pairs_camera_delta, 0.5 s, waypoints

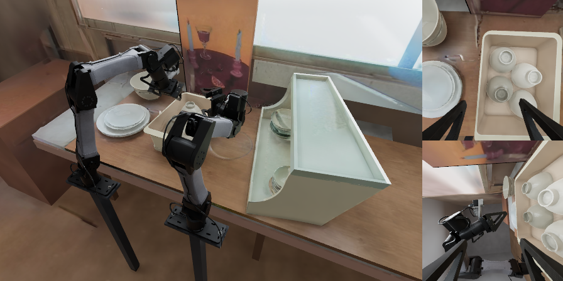R -27 -154 1026, -64 -47 62, 3 78 62, 91. L -177 -193 1143, 17 39 90, 92 26 -28, 91. Camera 850, -1 -73 -68

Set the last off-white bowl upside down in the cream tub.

R: position x=+0 y=-1 z=+0 rotation rx=-0.1 ry=+0.2 rz=+0.0 grip=+1 | L: position x=-1 y=+0 z=+0 rotation rx=+0.2 ry=-0.2 rz=-0.5 grip=+1
